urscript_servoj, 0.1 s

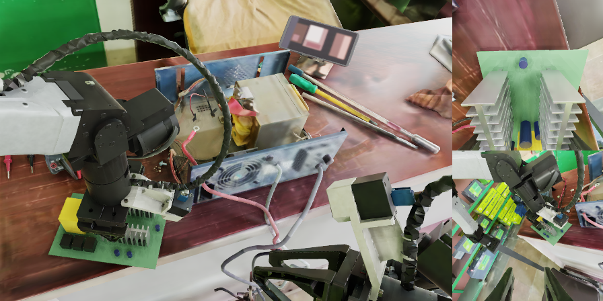R joints 120 64 48 -37 64 84, 6 -109 238, 64 68 -36, 46 -71 -53, 34. L joints -62 122 93 -60 0 49, 193 42 42, 0 -1 -100, -93 36 0, 68. Camera -81 3 573, 55 -25 -80, -26 -96 12
servoj([2.1009, 1.1229, 0.8416, -0.6435, 1.1127, 1.4706]) # right
rq_move(162) # right
servoj([-1.0782, 2.1356, 1.6251, -1.0504, -0.0003, 0.8589]) # left
rq_move(68) # left

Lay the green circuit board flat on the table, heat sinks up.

rq_move(160) # right
servoj([-1.0754, 2.1318, 1.6286, -1.0945, 0.0003, 0.8786]) # left
rq_move(97) # left
